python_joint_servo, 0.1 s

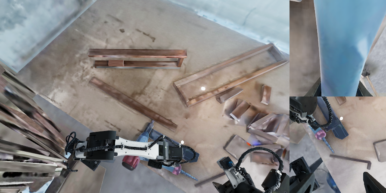R joints -9 81 91 -93 -22 -70, 246 -284 263, 16 36 -92, 89 -46 -3, 78. L joints -59 123 89 -59 9 14, 178 -38 28, -15 -4 -99, -94 -29 16, 44. Camera 119 -9 955, 34 21 -92, 54 -84 0
right.servo_j([-0.159, 1.422, 1.585, -1.619, -0.392, -1.215])
right.gripper.move(0.078)
left.servo_j([-1.031, 2.139, 1.558, -1.033, 0.152, 0.240])
left.gripper.move(0.044)

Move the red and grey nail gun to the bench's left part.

right.gripper.move(0.080)
left.servo_j([-1.034, 2.122, 1.573, -1.062, 0.133, 0.236])
left.gripper.move(0.000)
